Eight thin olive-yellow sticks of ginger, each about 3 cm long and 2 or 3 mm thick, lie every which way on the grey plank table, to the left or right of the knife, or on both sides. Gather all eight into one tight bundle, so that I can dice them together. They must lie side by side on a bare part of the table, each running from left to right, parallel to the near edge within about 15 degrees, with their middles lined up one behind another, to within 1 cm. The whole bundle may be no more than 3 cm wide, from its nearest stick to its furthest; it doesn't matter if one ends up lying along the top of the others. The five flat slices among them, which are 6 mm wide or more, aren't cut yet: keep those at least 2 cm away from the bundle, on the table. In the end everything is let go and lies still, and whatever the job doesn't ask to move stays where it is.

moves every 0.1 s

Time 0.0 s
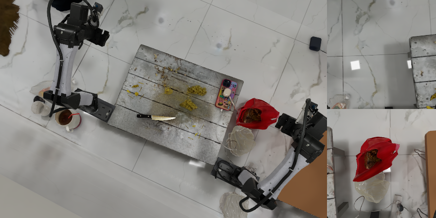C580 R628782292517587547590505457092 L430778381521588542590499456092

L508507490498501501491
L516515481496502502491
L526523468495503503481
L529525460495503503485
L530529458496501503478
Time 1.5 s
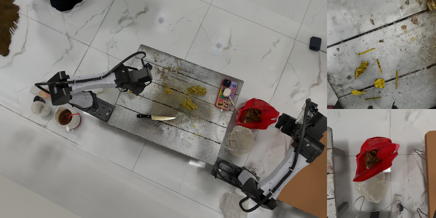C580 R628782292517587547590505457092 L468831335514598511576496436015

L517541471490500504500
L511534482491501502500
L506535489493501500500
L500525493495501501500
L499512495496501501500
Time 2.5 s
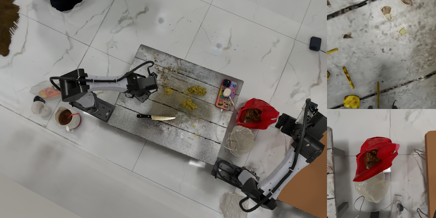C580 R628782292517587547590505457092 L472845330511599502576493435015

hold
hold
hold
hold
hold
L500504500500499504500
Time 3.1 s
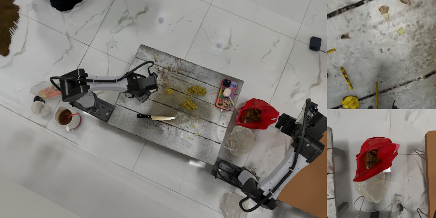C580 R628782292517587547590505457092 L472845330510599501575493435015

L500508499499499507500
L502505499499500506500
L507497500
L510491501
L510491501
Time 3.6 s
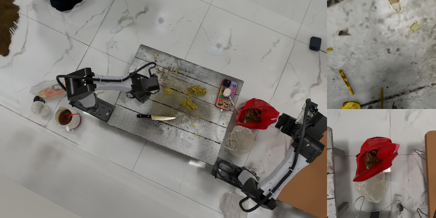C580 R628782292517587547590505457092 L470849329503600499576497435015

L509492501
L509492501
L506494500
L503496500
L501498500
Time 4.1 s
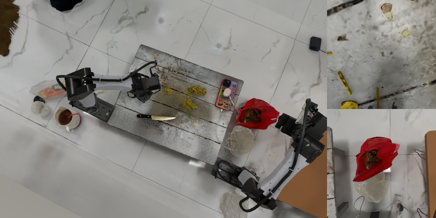C580 R628782292517587547590505457092 L472847330505600500576496435015

L502498500
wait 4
L497504499500500501500
L495508498499500503500
L493512497499500505500
L491515497498500507500
L491515497499500507500
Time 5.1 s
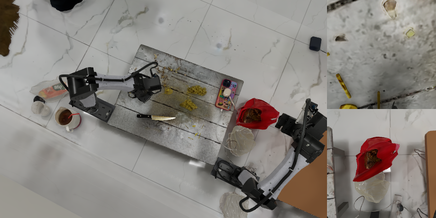C580 R628782292517587547590505457092 L472849329501600499576499435015

L492513497499500506500
L494509498499500504500
L495506498
L496504499
L496504499
L496504499
L496504499
L496504499
L496504499
L496504499
L495504499
L495504499
L495504499
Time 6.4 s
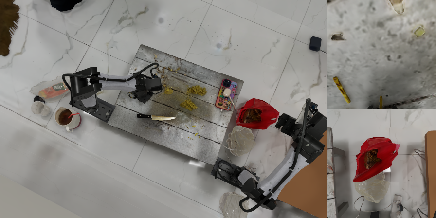C580 R628782292517587547590505457092 L471851329498600498576500436014

L495503499500501502492
L495502499500501502492
L496502499500500501492
L496502499
L502488501501500495500
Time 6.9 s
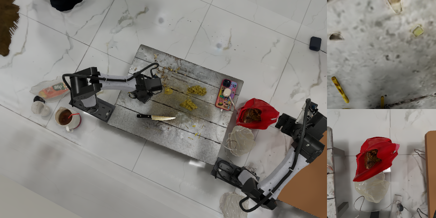C580 R628782292517587547590505457092 L471851329498600498576500436002

L507475502503501489500
L516470487503509489500
L523469472503518492499
L533472453503529496499
L544472445503536496499
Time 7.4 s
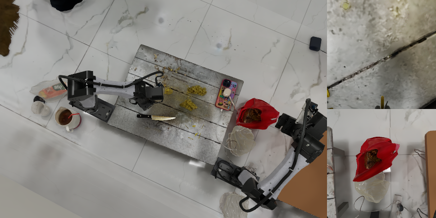C580 R628782292517587547590505457092 L476844318502600498561498421002

L547478440503540497499
L545484439503541498499
L545491439503542498499
L545496438502542497499
L538498450501543497499
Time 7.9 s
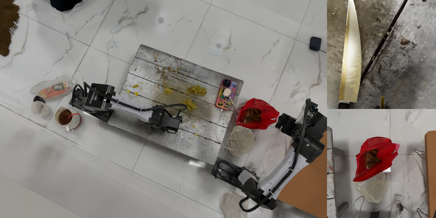C580 R628782292517587547590505457092 L492843293498600500510500400002

L530497462501544497499
L520506480500538497499
L514516490499531497499
L509513497499521497499
L504506500500513498499
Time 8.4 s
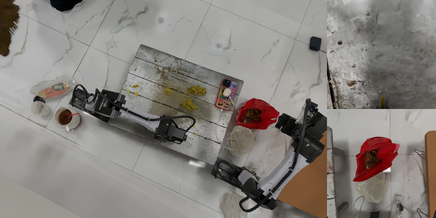C580 R628782292517587547590505457092 L498848288498600501471500404002

L502500501500507499499
L503498500500504498499
L503497500
L503498500
L503498500
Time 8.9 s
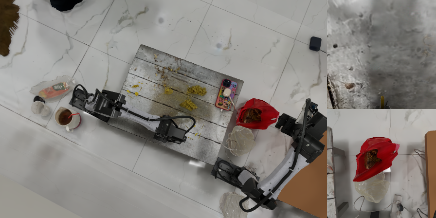C580 R628782292517587547590505457092 L498849288499600501467500406002

L502498500
L501498500
L501498500
L500498500
L500498500
L500498500
L501497500
L501497500
L501497500
L501498500
L501498500
L501498500
L501498500
L501498500
L501498500
L500498500
L500498499
L500498500
hold
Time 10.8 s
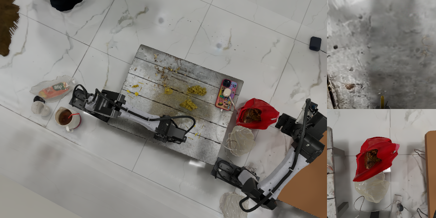C580 R628782292517587547590505457092 L498848288499600500467500406002

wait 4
L499504500500500502499
L498508500501500503499
L498508500
L498508501
L499508501501499502514
L499507501501500502509
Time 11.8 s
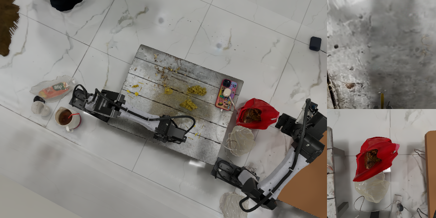C580 R628782292517587547590505457092 L498848288499600500467500406009

L501494499499500499500
L505481498498500495500
L494477510499501495500
L483474523499502495500
L468477539501505497500
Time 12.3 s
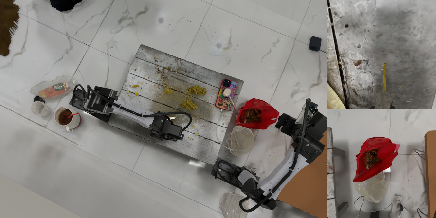C580 R628782292517587547590505457092 L494842292503600499466500406011

L462481550502506498500
L459485555502508498500
L458488555503510498500
L456494555503511499500
L456499554504512499500
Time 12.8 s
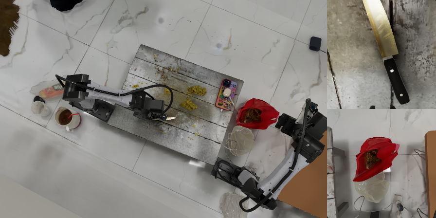C580 R628782292517587547590505457092 L476836315507600500462503408011

L454506555504512500504
L454509554504513500500
L463510543504514500500
L474508532503515500500
L487519517502514501500
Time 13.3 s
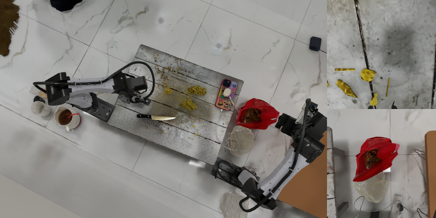C580 R628782292517587547590505457092 L460839334509600504454508412014

L494530507502511501500
L495525500500508502500
L493515499499504504500
L497506500500502503500
L499505500
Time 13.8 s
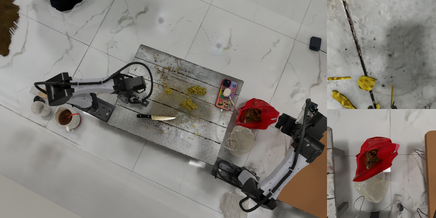C580 R628782292517587547590505457092 L460845335510599505448510415014

L498505500
L498505500499501503500
L498504500
L499502500
hold
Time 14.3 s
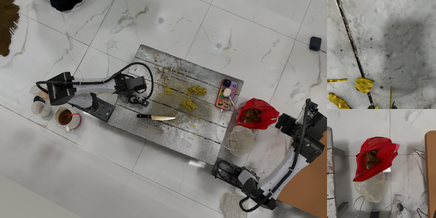C580 R628782292517587547590505457092 L459846335508600504446508416014

hold
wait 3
L498505500499500503500
L496510500498500506500
L495513499498500507500
L496511498498500507500
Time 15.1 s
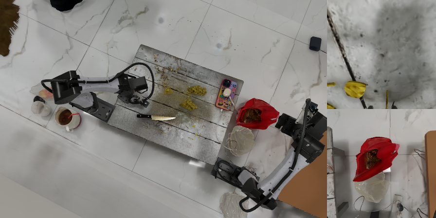C580 R628782292517587547590505457092 L458849335500600503446502416014

L497509498498500505500
L497507499498500504500
L500503499
L500502499
L500502499
L500502499
L500502499
L500502499
L500502499
L500502499
L500502499500500501493
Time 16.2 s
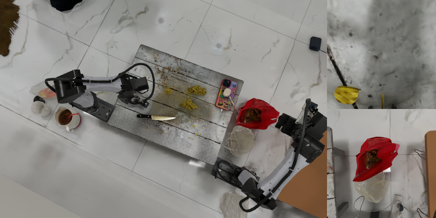C580 R628782292517587547590505457092 L457851335497600502446500416012

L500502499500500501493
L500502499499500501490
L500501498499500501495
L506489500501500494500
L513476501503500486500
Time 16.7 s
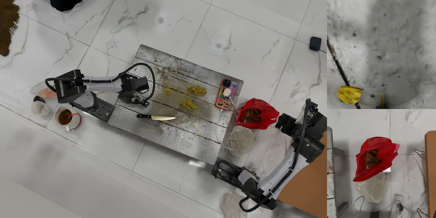C580 R628782292517587547590505457092 L458850336498600503446501416001

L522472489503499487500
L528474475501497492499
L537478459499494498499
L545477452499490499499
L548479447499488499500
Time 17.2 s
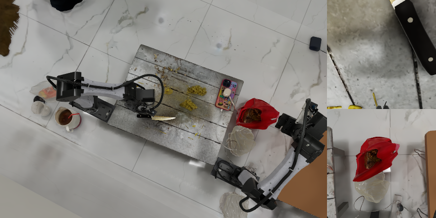C580 R628782292517587547590505457092 L470842322504600503445504417000

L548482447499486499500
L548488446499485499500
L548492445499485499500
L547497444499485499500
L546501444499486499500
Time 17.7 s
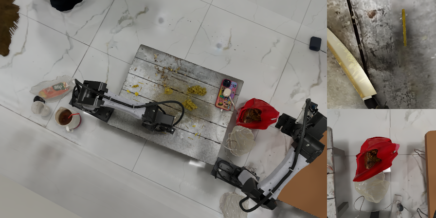C580 R628782292517587547590505457092 L489841298501600502454502411000

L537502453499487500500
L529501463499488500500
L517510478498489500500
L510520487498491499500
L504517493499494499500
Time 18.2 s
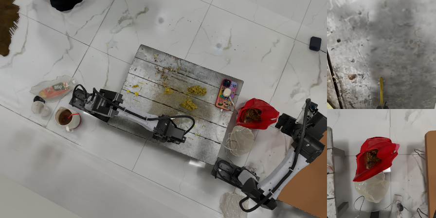C580 R628782292517587547590505457092 L498846288500600501465501407000

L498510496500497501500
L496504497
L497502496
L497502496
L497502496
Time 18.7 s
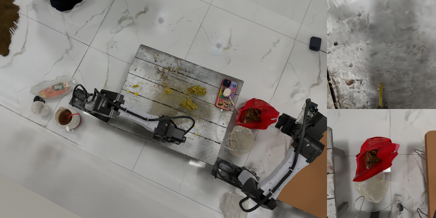C580 R628782292517587547590505457092 L498847287500600501466501406000

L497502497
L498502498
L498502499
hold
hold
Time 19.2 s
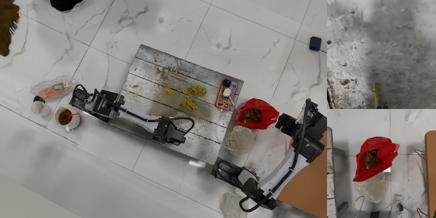C580 R628782292517587547590505457092 L497848287499600501467501406000

hold
hold
L490493514500500499514
L480486528500500498506
L469473546500501497505
L469460558499502493500
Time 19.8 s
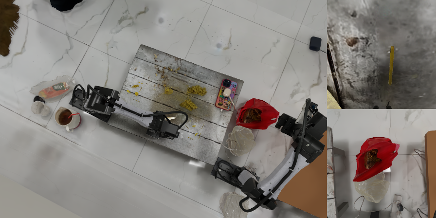C580 R628782292517587547590505457092 L488847296496600502468501405006

L466464564500503492507
L462472564501505493505
L458484564502507494506
L458490565502508495500
L466494553502508495500
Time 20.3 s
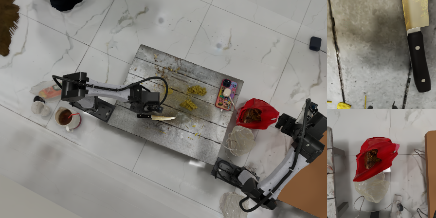C580 R628782292517587547590505457092 L469840322501600501470501405015

L477495540502509494500
L489508521502509494500
L497520510502508495500
L498516503501506498500
L497506503501503500500
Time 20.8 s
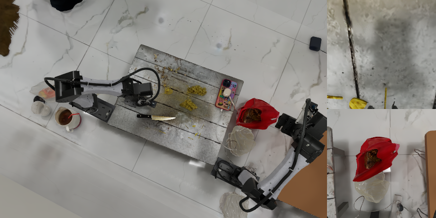C580 R628782292517587547590505457092 L465846329506600502463504407015

L500500503
L502498503
L501498503
L501498503
L501498503
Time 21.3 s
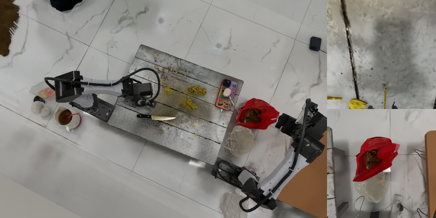C580 R628782292517587547590505457092 L465846329506600502463504407015

L501498503
L501498502
L501498502
L501498501
L501498501
L501498501
L501498501
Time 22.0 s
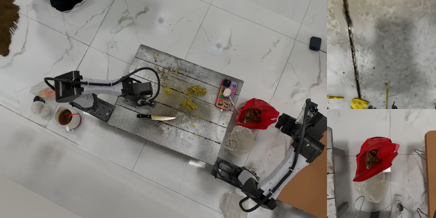C580 R628782292517587547590505457092 L465846330506600503462505408015

hold
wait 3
L499505500499500503500
L497511501499500505500
L495514500499501508500
L494516499498501509500
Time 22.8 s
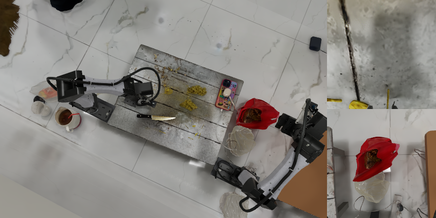C580 R628782292517587547590505457092 L464848330502600502462503407015

L494514499498501508500
L495512499499500507500
L497508499499500504500
L498505499499500503500
L499504499
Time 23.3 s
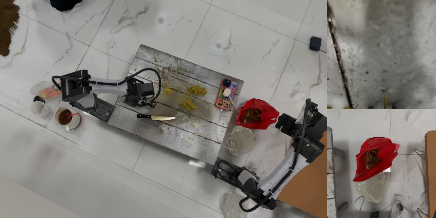C580 R628782292517587547590505457092 L463851330497600501462500407015

L499504499
L499503499
L499503499
L500503499
L500503499
L500502499499500501492
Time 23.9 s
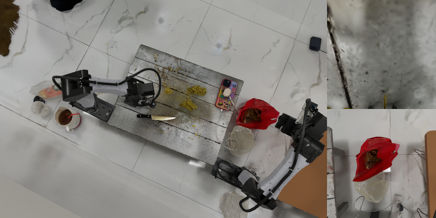C580 R628782292517587547590505457092 L463851330496600501462500407012

L500502499499500501492
L500502499499500501490
L500502498
L505489499501500494500
L512476500502500487500
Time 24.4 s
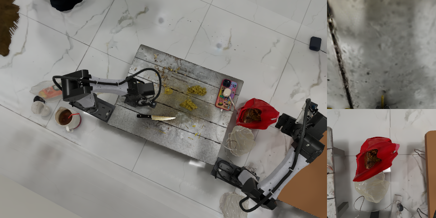C580 R628782292517587547590505457092 L464850331498600502462501407001

L521471486501500488500
L528471472501499492500
L538475454500498497500
L545476444499495499500
L547481439499493500500
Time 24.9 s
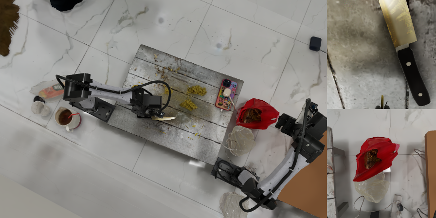C580 R628782292517587547590505457092 L477842315504600502458503409001

L547485438499491500500
L546493438499491500500
L546499438499491500500
L537501449499492500500
L528500460499492501500
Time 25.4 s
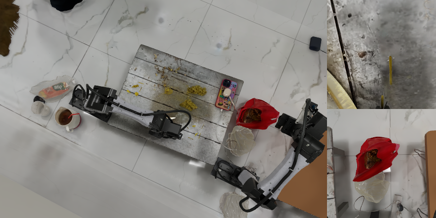C580 R628782292517587547590505457092 L495843291500600501462501408001

L515509477499493500500
L508520487499495499500
L501516493499497500500
L494510496
L494503497
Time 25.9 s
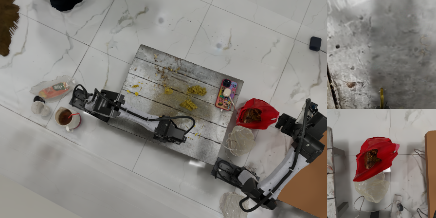C580 R628782292517587547590505457092 L499848288501600501466501406001

L495501496
L495501496
L495501497
L497500498
hold
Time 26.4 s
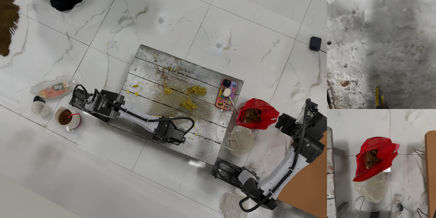C580 R628782292517587547590505457092 L497848287499600501467501406001

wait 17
L499503500500500501500
L498506500501500502500
L498507500
L499507500
L499506501501500502514
L499506501501500502509
L502493500499500498505
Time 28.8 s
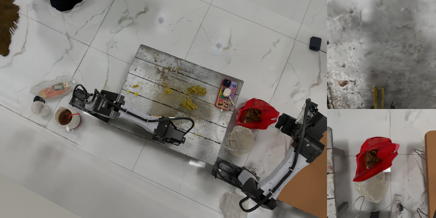C580 R628782292517587547590505457092 L497848287499600501467501406011

L505480499498500494500
L498475514498491494500
L491473529498481495500
L481476549498469498500
L477479564498460500500
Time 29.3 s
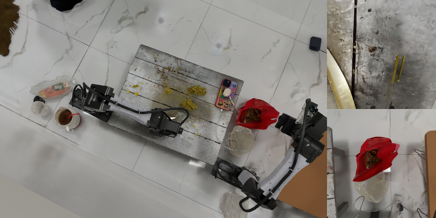C580 R628782292517587547590505457092 L492841295504600499485500401010

L472483570498455500500
L470486569498454500500
L468493568498454500500
L468498568498454501500
L467504567498455501505
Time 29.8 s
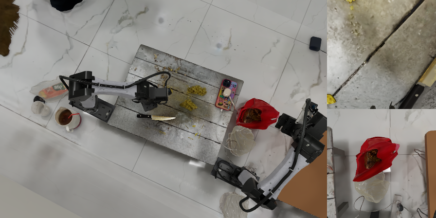C580 R628782292517587547590505457092 L479837322505600500544497410011

L468508567498455501505
L474508554498456500500
L481507541498456499500
L490517522498463498500
L495527510498469499500
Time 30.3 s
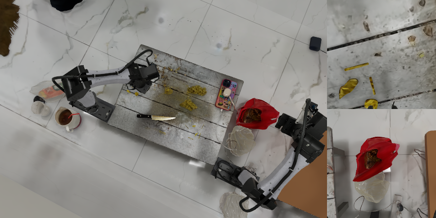C580 R628782292517587547590505457092 L472841338507600501584494446014

L495522503498480501500
L495514502498488503500
L496508502499493502500
L497506503499495502500
L496506502499497502500
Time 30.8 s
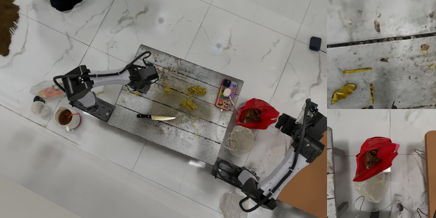C580 R628782292517587547590505457092 L472845338508600501590494457014

L497505503499497502500
L497505502
L498503501
hold
hold
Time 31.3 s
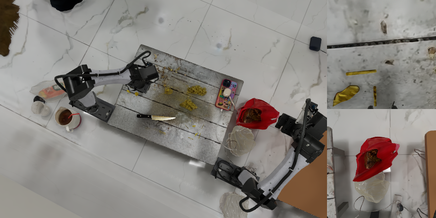C580 R628782292517587547590505457092 L471846338506600501591495459014

hold
L498506500499500503500
L496512499498501505500
L495514499498501506500
L496512498498501505500
L497509499499501504500
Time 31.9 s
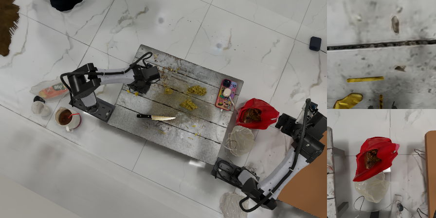C580 R628782292517587547590505457092 L470850338499600498591500459014

L497508499499501504500
L499504499
L500503499
L500503499
L500503499
L500503499
L500503499
L500503499
L500503499
L500502499500501501492
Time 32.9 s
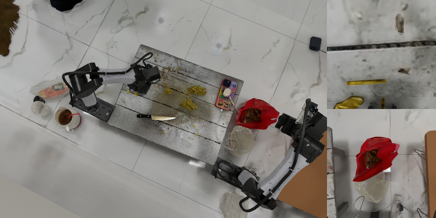C580 R628782292517587547590505457092 L470851338498600497591501459012

L500502499500501501492
L499502500500501501491
L498502500
L503488502503501496500
L509474504505501490500
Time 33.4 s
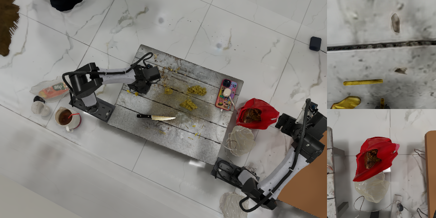C580 R628782292517587547590505457092 L470850338499600497591499459002

L515470488505510490500
L520470472504519493499
L526474451504531498499
L534471442504538498499
L540474437504542497499
